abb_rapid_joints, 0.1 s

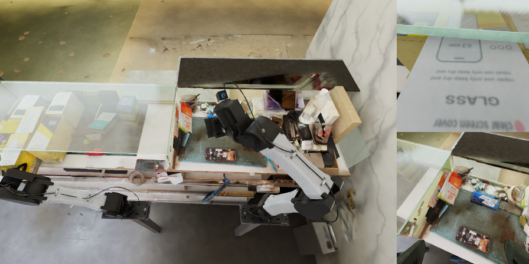R joints 52 77 97 -64 24 21, 260 -87 353, 73 26 -63, 35 -94 1, 91. L joints 89 145 126 -54 61 71, 153 842 97, 88 13 -46, 15 -99 -1, 92. Camera -178 -28 940, 54 2 -84, 3 -100 -1
T_ROB_R: MoveAbsJ [52.1,77.2,96.7,-63.6,24.0,21.0], vmax, fine, tool0;
T_ROB_R: g_MoveTo 91.2;
T_ROB_L: MoveAbsJ [89.1,144.6,126.0,-54.2,60.8,71.2], vmax, fine, tool0;
T_ROB_L: g_MoveTo 91.8;

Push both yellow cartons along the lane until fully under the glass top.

T_ROB_R: g_MoveTo 92.2;
T_ROB_L: MoveAbsJ [92.2,146.7,128.4,-61.6,67.1,77.7], vmax, fine, tool0;
T_ROB_L: g_MoveTo 92.2;
